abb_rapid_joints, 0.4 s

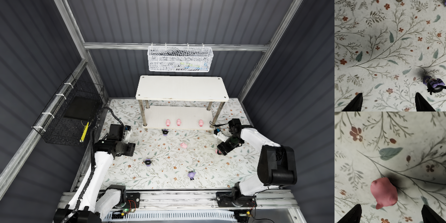R joints -3 90 54 -53 -8 -37, 262 -293 45, 3 15 -99, 56 -82 -11, 77. L joints -5 58 50 -57 3 7, 231 278 142, 41 -9 -91, -20 -98 0, 66. Camera -118 70 885, 64 -1 -77, -1 -100 1
T_ROB_R: MoveAbsJ [-2.9,90.0,54.2,-52.8,-8.1,-36.8], vmax, fine, tool0;
T_ROB_R: g_MoveTo 76.7;
T_ROB_L: MoveAbsJ [-5.3,58.0,50.1,-57.3,3.0,6.9], vmax, fine, tool0;
T_ROB_L: g_MoveTo 66.4;

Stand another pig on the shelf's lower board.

T_ROB_R: MoveAbsJ [-12.6,89.8,51.2,-50.1,-25.2,-64.9], vmax, fine, tool0;
T_ROB_R: g_MoveTo 63.5;
T_ROB_L: g_MoveTo 66.2;
